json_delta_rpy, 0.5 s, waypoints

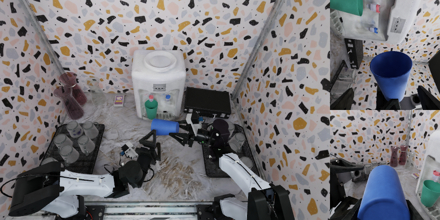R 276 -98 275, 30 95 -2, 95 -30 -3, 59. L 242 -18 243, 94 -34 5, 2 20 98, 97. Camera -127 -31 872, 65 -3 -76, -1 -100 4

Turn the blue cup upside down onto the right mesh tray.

{"right": {"position": {"x": -0.9, "y": -112.4, "z": -18.3}, "rotation": {"roll": -19.0, "pitch": 24.0, "yaw": -36.9}, "grip": 0.44}, "left": {"position": {"x": 30.3, "y": 39.0, "z": -31.7}, "rotation": {"roll": 45.0, "pitch": -8.3, "yaw": -14.3}, "grip": 1.00}}
